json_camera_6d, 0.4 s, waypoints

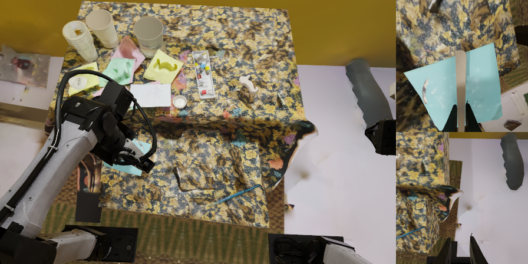R 384 1 536, 2 -13 99, 100 2 -1, 20. L -206 56 691, -1 36 93, -55 78 -31, 9. Camera 816, 0 -35 -94
{"right": {"position": [0.384, 0.001, 0.536], "rotation": [0.020, -0.991, -0.131, 1.000, 0.022, -0.015], "gripper": 0.020}, "left": {"position": [-0.206, 0.056, 0.691], "rotation": [0.834, 0.518, -0.192, -0.552, 0.775, -0.306], "gripper": 0.009}}

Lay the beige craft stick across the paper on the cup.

{"right": {"position": [0.384, 0.001, 0.536], "rotation": [0.020, -0.991, -0.131, 1.000, 0.022, -0.015], "gripper": 0.020}, "left": {"position": [-0.207, 0.056, 0.691], "rotation": [0.834, 0.518, -0.192, -0.552, 0.775, -0.307], "gripper": 0.024}}
